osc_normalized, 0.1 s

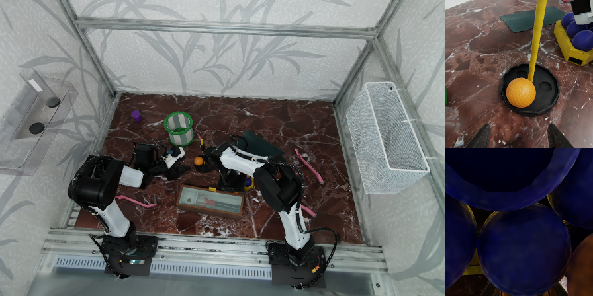R 226 -85 25, -14 -29 -95, -16 -94 31, 38. L 330 138 45, 45 -78 -43, -86 -50 0, 54. Camera -139 -43 972, 51 3 -86, 6 -100 0

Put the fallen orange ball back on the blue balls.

[0.003, 0.011, 0.069, 0.004, 0.006, 0.000, 0.28, 0.000, 0.000, 0.000, 0.000, 0.000, 0.000, -0.18]
